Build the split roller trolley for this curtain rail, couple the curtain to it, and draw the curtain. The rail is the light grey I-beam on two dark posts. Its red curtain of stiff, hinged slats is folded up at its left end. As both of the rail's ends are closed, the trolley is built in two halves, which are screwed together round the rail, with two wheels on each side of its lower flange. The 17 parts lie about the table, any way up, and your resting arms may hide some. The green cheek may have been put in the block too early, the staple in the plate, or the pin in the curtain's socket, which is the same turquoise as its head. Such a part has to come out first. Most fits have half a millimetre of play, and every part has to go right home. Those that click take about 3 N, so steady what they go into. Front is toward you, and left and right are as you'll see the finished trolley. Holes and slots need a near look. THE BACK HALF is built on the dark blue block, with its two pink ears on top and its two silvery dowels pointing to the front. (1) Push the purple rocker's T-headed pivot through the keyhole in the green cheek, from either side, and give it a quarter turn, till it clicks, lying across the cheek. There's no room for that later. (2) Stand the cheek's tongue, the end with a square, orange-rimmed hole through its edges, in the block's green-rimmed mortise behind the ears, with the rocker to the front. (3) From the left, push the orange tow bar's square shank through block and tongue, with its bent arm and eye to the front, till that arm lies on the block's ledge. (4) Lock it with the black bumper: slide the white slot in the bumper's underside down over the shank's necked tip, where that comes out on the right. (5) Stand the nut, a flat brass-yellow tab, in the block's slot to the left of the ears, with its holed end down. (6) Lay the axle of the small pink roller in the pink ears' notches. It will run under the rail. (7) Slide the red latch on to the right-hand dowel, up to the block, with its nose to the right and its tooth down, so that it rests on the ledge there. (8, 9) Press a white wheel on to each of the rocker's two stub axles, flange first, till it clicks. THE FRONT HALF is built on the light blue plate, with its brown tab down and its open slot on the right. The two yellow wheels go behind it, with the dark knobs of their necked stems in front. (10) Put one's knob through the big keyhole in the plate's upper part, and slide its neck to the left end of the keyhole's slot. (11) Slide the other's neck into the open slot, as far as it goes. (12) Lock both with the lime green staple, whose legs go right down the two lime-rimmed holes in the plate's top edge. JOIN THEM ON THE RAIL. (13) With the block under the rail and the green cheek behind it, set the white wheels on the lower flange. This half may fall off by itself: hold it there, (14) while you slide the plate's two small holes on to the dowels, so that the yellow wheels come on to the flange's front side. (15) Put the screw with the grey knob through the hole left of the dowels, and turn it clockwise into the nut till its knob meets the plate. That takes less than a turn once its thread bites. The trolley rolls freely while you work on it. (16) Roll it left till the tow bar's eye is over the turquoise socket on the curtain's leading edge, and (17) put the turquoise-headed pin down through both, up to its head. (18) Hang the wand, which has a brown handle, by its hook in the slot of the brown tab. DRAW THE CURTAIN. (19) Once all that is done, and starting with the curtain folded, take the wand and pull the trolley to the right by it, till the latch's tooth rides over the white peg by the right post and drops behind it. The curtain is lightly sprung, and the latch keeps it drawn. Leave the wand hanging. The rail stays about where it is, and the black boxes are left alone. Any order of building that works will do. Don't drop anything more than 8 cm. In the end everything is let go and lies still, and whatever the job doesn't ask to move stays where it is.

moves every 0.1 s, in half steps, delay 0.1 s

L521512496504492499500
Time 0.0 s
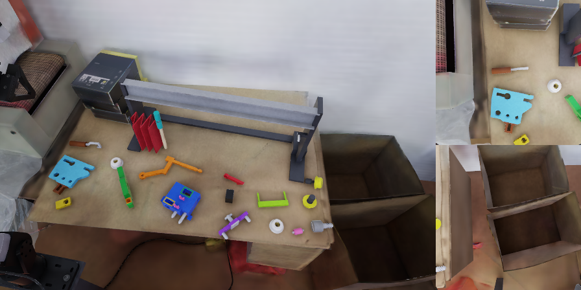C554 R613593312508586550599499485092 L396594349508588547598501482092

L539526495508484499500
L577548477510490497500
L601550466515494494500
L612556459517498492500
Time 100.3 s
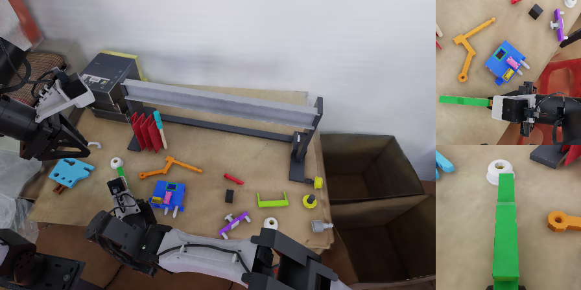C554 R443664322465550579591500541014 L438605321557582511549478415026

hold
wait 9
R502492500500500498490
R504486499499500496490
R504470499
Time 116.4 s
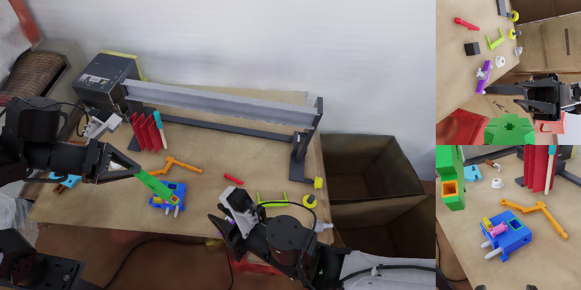C554 R506644304434544561570505572024 L460618317590543506543413476024

R641616485451532440500
R615592484458528448500
R574562489472520464500
R542532499484514480500
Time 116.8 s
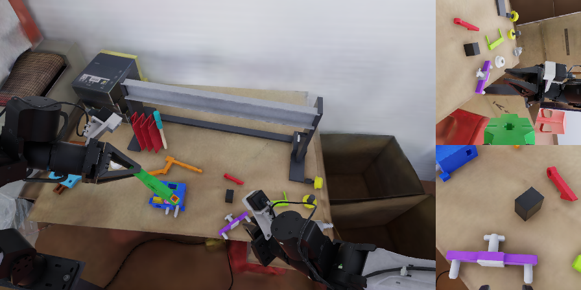C554 R522658302455569557579501561022 L460618317590543506543413475024

R519506506495508491500
R509498505499504496500
R508498503499502496500
R506498501
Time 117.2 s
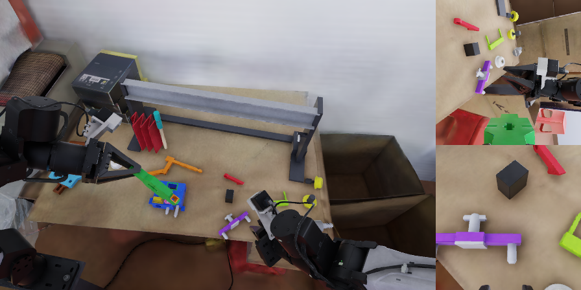C554 R523658303456570557580501560022 L460618317590543506543413475024

R506498501
R504498500
R504496500
R502496500
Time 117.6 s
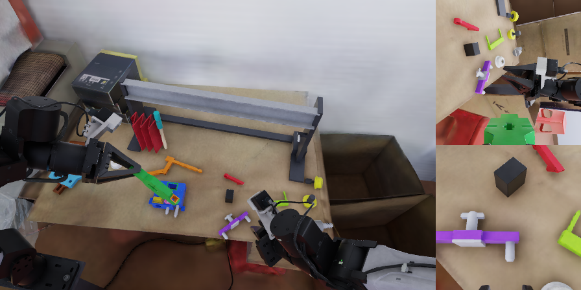C554 R523659303457571556580501560022 L460618317590543506543413475024

R502496500
R502496502
R500494502
R498494502
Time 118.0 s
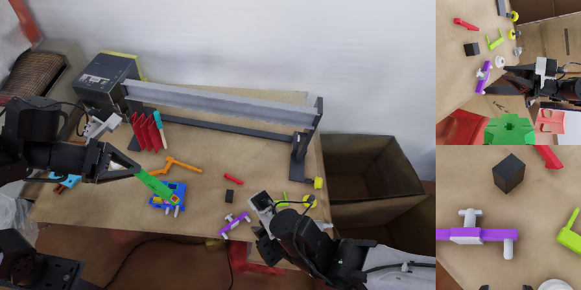C554 R524659303459572556580500559022 L460618317590543506543413475024

R498494502
R498494502
R498494502
R498494502
R498496500
R498496500
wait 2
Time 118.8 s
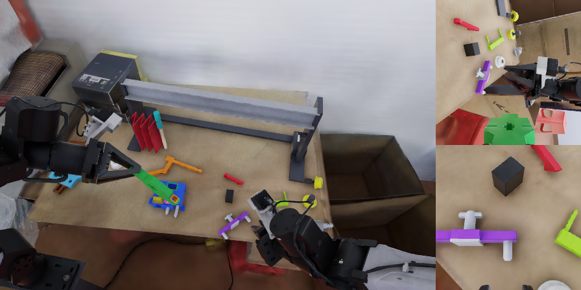C554 R523658304458571557581500559022 L460618317590543506543413475024

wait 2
R484510516502500502500
R468520534505500507500
R467532540503500504500
R473542537
R481534524500498500500
R482528518500496500500
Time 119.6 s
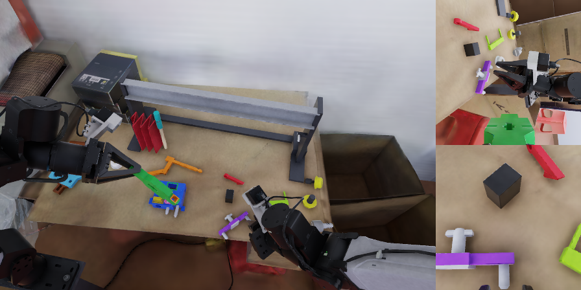C554 R521663308460571558582500557022 L460618317590543506543413475024

R485520510
R489518505
R492516501498494498500
R492516499498494498500
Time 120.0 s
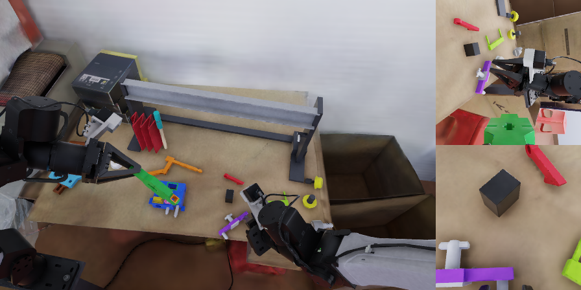C554 R520663310459570559583501556022 L460618317590543506543413475024

R494518499498494498500
R496520498499494496500
R496518498498494498500
R497510496
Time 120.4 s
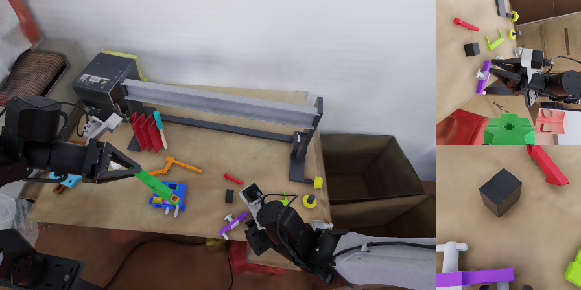C554 R520665310460571558582499557022 L460618317590543506543413475024

R496504498
R497502496
R500504496
R502506496
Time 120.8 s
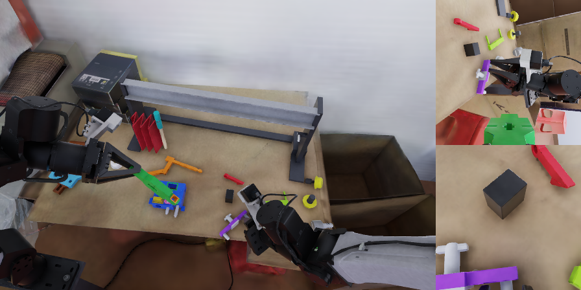C554 R519665310458570558581500558022 L460618317590543506543413475024

R502506496
R504506497
R504504497
R504504497
R504504497
R504504497
R504504497
R502504498
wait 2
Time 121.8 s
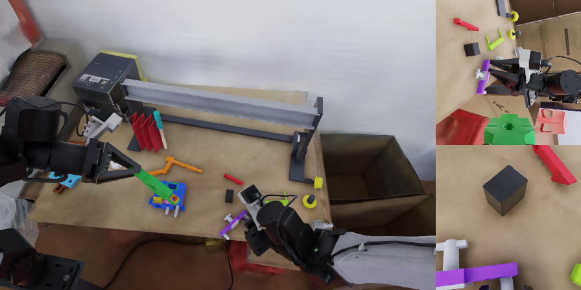C554 R519666310458570558581500559022 L460618317590543506543413475024

hold
R496500498498488498500
R490500497498478498500
R492500499500476498500
R494498501500480498500
R496498501500486498500
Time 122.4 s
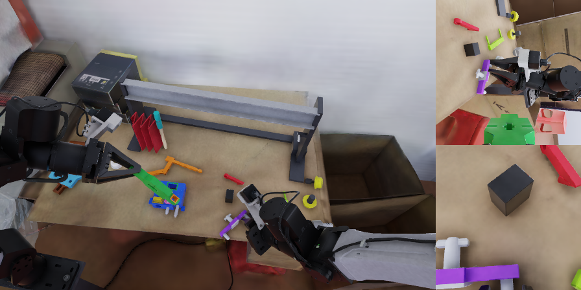C554 R519666310455571554576500565022 L460618317590543506543413475024

R498498504502490500500
R498498504502492500500
R496496503
R496498501
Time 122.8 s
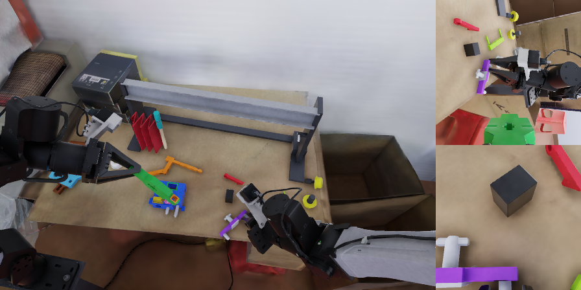C554 R519666311453571552574500567022 L460618317590543506543413475024

R496498501
R496498501
R498498502
hold
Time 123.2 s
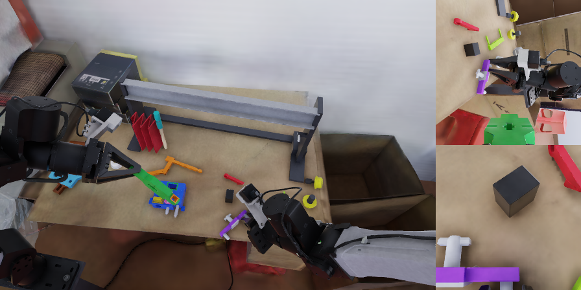C554 R519666311452571552573500568022 L460618317590543506543413475024

hold
R498498500500500500478
R498500500500500500478
R500500500500500500493
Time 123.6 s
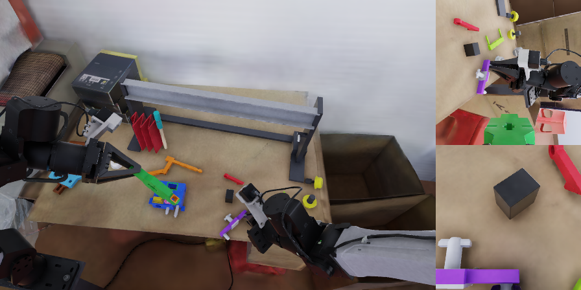C554 R519666311452571552573499568007 L460618317590543506543413475024

R500500500500500500493
R500500500500500500493
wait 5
R504494497496500498493
R509490491495500495493
R512478487493500491493 L517488540500494496490
R516466484489500489493 L535474579501486494490
R528432485491506491493 L581454595493470475490
R536400488492514497493 L616444591485454458490
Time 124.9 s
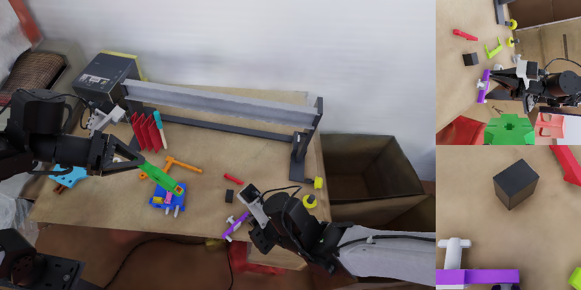C554 R521664309456575549573499568007 L464617326590542510543412479024

R558358487491540495493 L641436562479446443490
R580338486487566490493 L655424549474442432490
R606332477484584482493 L652430541468438430490
R625342463483590476493 L649428537467436427490
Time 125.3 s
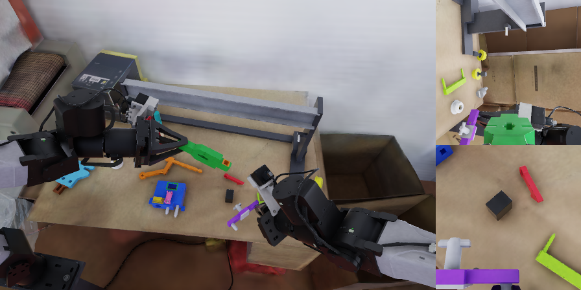C554 R525639309463575555585503553007 L490613330594525522526404497024

R643356455484594470493 L646424528471432428490
R653358452488596466493 L642416522475428426490
R637376465494580469493 L621434503483444445490
R620400479496562469493 L598458488488460464490
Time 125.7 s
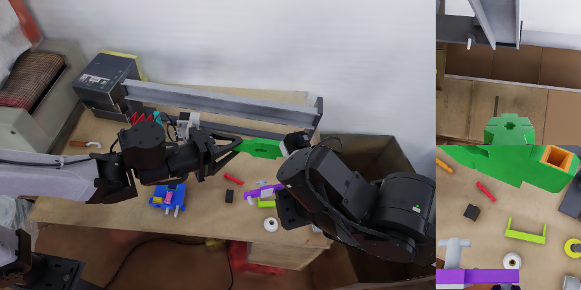C554 R537611305491580559599501515007 L520609327590506543500401513024

R595442500497540473493 L558476485493476479490
R572460517500524480493 L539488479496486485490
R556474517504516486493 L516496486497490492490
R543478509505512489493 L507498493497492494490
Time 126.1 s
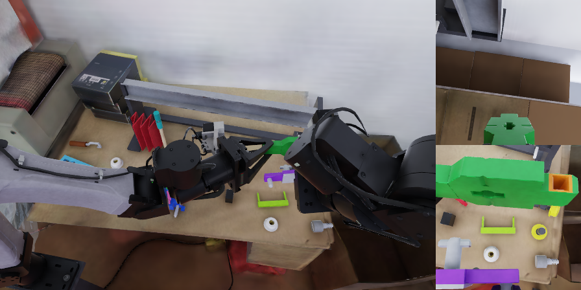C554 R543606307500582557600497504007 L527608324588502547495401513024

R530480502505506489493 L500496500497492494490
R528482499505504489493 L500496502497492494490
R526480499505504489493 L500496500497494494490
R528480499505504489493 L502496498499494494490
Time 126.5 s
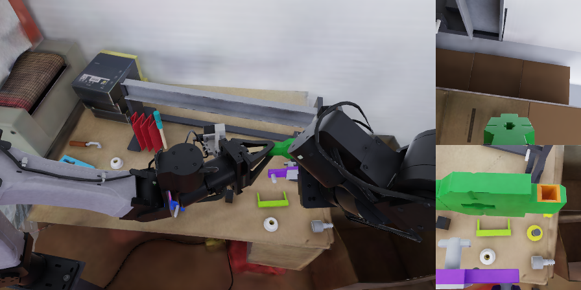C554 R544606307502582557600495503007 L527607324587501549494401514024

R524482499505504491493 L502496498499496496490
R518490500505504493493
R512496499503502494493
R508496499
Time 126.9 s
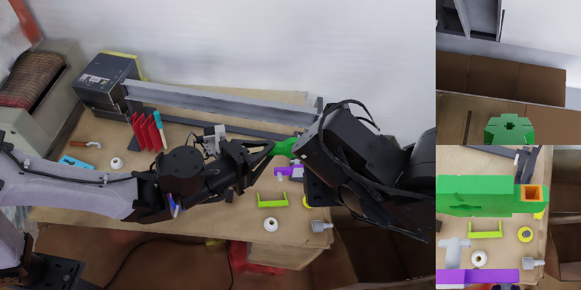C554 R547604307506581559600491502007 L527607324586500551492401514024

R504498500
R500498500
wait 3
R497498512502498502493
R495498526504498502493
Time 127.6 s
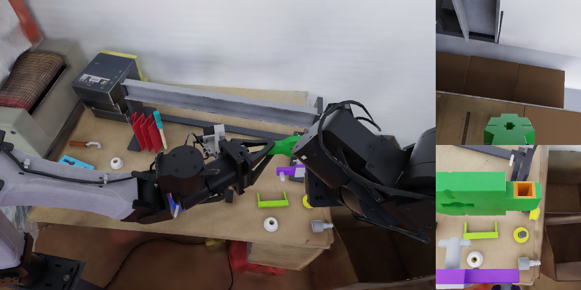C554 R547604307507581559599490502007 L527607324586500551491401514024

R494498530503498504493
R492500531505498505493
R489504525503498504493
R487506521
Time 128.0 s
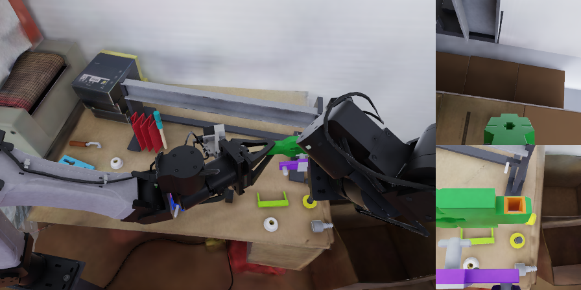C554 R549604310508580560599490501007 L527607324586500551491401514024

R488508515
R489510511
R487510508
R487510508
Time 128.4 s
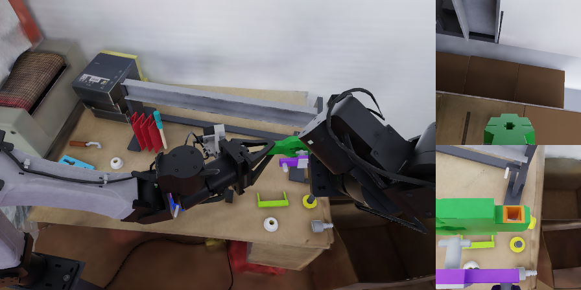C554 R549603311507579561599490501007 L527607324586500551491401514024

R487510508
R487510508
R489512507
R490512503
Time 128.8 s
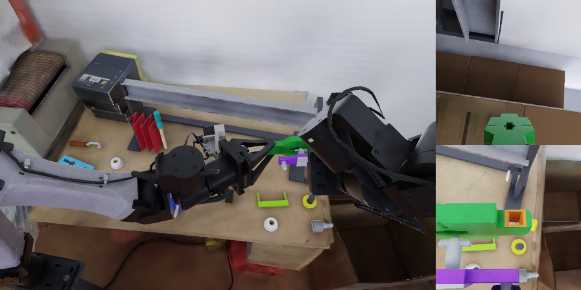C554 R548603312506578562600491501007 L527607324586500551491401514024

R492514501
R494512497
R496508498
R498504498
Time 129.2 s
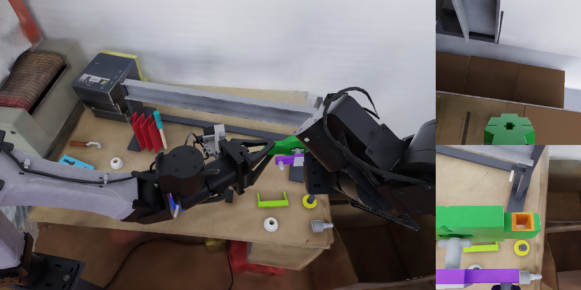C554 R547605312506579561600491502007 L527607324586500551491401514024

hold
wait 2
R500500504
R497500510500498500493
R498500514
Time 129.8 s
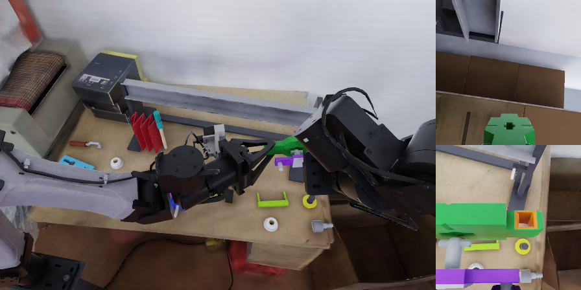C554 R547605313506580560600491502007 L527607324586500551491401514024

R500498516502500500493
R501496512
R499496510
R499494508
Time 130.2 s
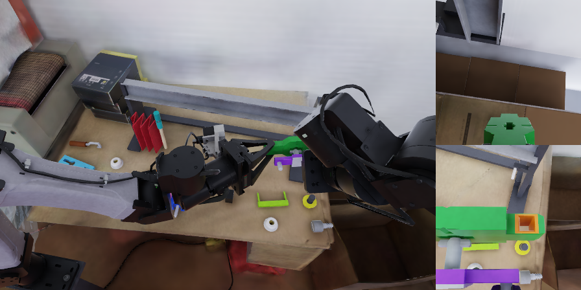C554 R547606314506580559600491503007 L527607324586500552492401514024

R499492506
R499492506
R499492506 L500498498
R499492506
R499492506
R499492506
R499492506
R499494506
R499494506
R499494506
R499494506
R499494506
R500494504
R500494504 L500498496
R501494504 L500498496
R501494504 L500498496
R500494504 L500498496
R502494502 L500498496
R502494502 L500498496
R502494502 L500498496
R502494502 L500498496
R500494502 L500498496
R500494502 L500498496
R502494502 L500498496
R500496502
R500496502
R502494502
R502494502
R504494500
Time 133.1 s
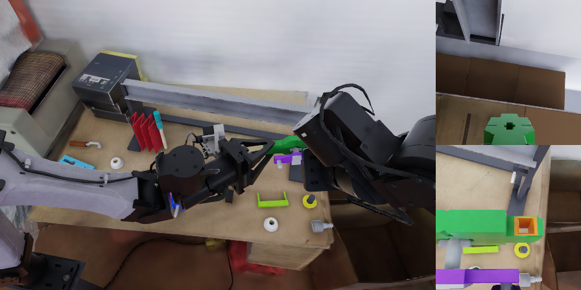C554 R547604315507578562600490502007 L527606324586499551491401514024

R502498496 L500504500
R499500494494498503493 L497508506
R499502492494496503493 L497510508
R499506490492496503493 L497512508498496504490
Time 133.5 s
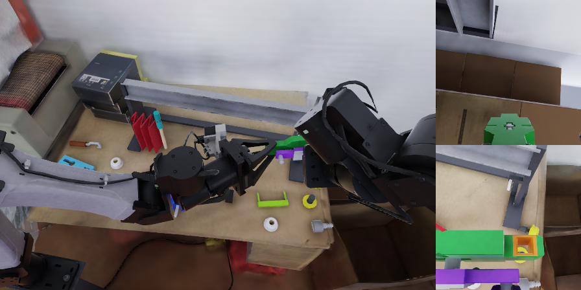C554 R548603315507577563600490501007 L527605323587497550489402514024

R497508490492496501493 L497514508497496506490
R497508490492496501493 L497514508497496506490
R497508490492496501493 L497514508497496506490
R497508490492496501493 L497514508497496506490
R497508490494496501493 L497512508
R497506490494496501493 L497512508
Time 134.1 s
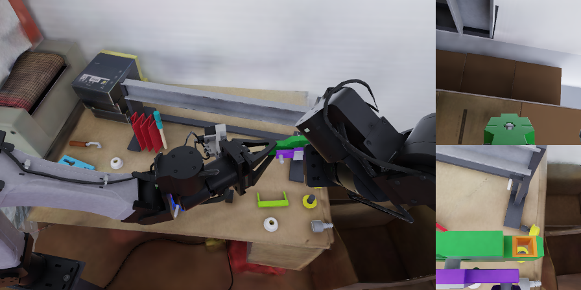C554 R548604315506578562600491501007 L527606323587498550490401514024

R497506492494496499493 L497510508
R497504492 L497510506
R497502496 L497506506
L497504506
